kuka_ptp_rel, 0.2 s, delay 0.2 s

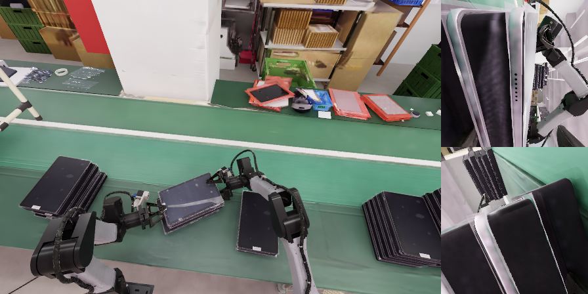R joints 23 142 103 -18 -74 49, 414 45 77, -24 94 -23, -21 -28 -94, 91. L joints 17 95 18 36 76 -47, 280 224 90, 46 -88 -15, 1 -17 99, 72. Camera -42 -14 890, 66 4 -75, 10 -99 3

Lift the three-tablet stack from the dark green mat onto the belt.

R: PTP_REL {A1 -1.04, A2 1.95, A3 -0.85, A4 1.69, A5 -0.06, A6 -5.39}
R: GRIP(90.1)
L: PTP_REL {A1 0.89, A2 1.02, A3 0.06, A4 -2.55, A5 -0.21, A6 3.14}
L: GRIP(78.4)
